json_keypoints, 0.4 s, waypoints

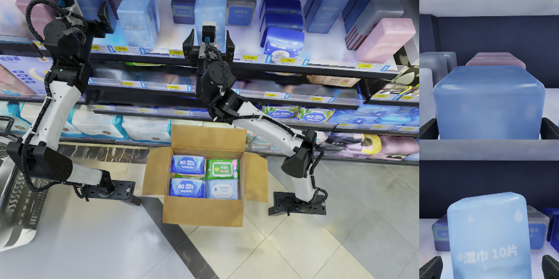R 379 6 497, 98 1 19, 0 -100 1, 93. L 467 379 497, 98 0 18, 1 -100 -1, 93. Camera -149 -21 966, 39 1 -92, 7 -100 2
{"right": {"points": [260.9, 5.1, 473.9, 378.4, 62.5, 496.1, 379.0, -50.7, 497.1]}, "left": {"points": [349.1, 378.4, 476.1, 467.5, 322.2, 497.0, 466.9, 435.5, 497.8]}}

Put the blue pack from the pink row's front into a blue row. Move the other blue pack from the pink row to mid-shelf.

{"right": {"points": [282.0, 5.3, 471.7, 399.9, 63.0, 492.9, 400.1, -51.0, 494.9]}, "left": {"points": [367.3, 378.4, 473.4, 485.7, 321.7, 493.8, 485.3, 435.7, 494.5]}}
